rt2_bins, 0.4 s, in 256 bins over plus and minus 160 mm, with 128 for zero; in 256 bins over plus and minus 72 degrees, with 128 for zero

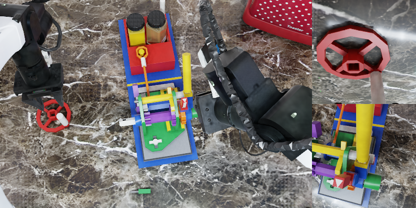R 248 -96 216, 44 29 -85, 34 -93 -14, 39. L 304 248 75, -31 -8 -95, 18 -98 3, 43. Camera 1 -2 853, 36 1 -93, 0 -100 -1

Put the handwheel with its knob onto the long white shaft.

0 128 128 128 128 128 128 148 129 127 128 128 128 127 138
